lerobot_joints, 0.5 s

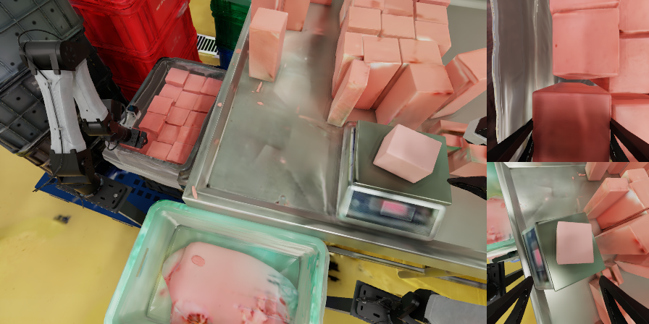R joints -8 85 96 -89 -33 -87, 281 -385 248, 25 52 -82, 97 -18 18, 94. L joints 23 138 27 42 5 16, 258 535 -213, 36 7 -93, 10 -99 -4, 85. Camera -81 -73 705, 40 16 -90, 37 -93 0
{"right_j1.pos": -7.6, "right_j2.pos": 84.6, "right_j3.pos": 96.4, "right_j4.pos": -89.4, "right_j5.pos": -33.0, "right_j6.pos": -87.2, "right_grip.pos": 100, "left_j1.pos": 22.8, "left_j2.pos": 138.1, "left_j3.pos": 27.5, "left_j4.pos": 41.9, "left_j5.pos": 4.6, "left_j6.pos": 16.4, "left_grip.pos": 90}

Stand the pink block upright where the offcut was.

{"right_j1.pos": -7.6, "right_j2.pos": 84.6, "right_j3.pos": 96.4, "right_j4.pos": -89.4, "right_j5.pos": -33.0, "right_j6.pos": -87.2, "right_grip.pos": 100, "left_j1.pos": 22.8, "left_j2.pos": 133.3, "left_j3.pos": 26.8, "left_j4.pos": 39.6, "left_j5.pos": 4.9, "left_j6.pos": 16.2, "left_grip.pos": 48}
